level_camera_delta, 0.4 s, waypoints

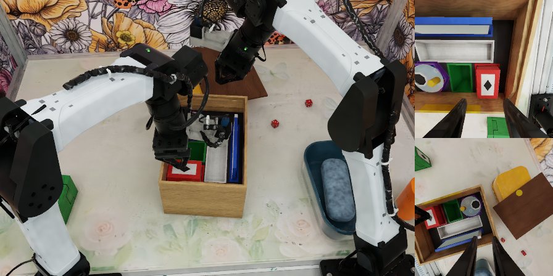R 34 584 631, -39 91 15, 36 0 93, 26. L -54 651 468, 16 99 0, -6 1 -100, 58. Camera 813, 0 79 61, 100 0 0

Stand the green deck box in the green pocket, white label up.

R500500500500500500501 L405485520498452505501
